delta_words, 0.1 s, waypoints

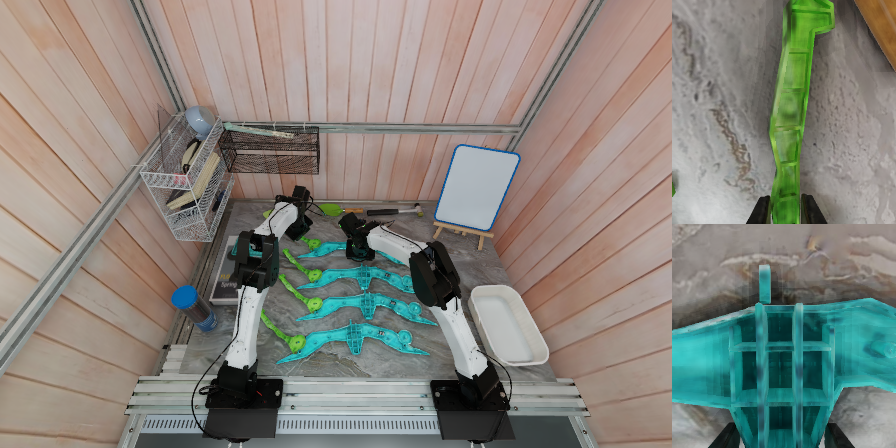R 99 867 586, 5 93 36, 100 -2 -9, 44. L -134 844 663, -2 96 29, 67 -20 71, 17. Camera 886, 1 76 65, 100 -1 0

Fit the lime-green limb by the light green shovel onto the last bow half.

R up 1 away 1 tipaway 0 close 6 L down 12 near 2 tipaway 0 close 17
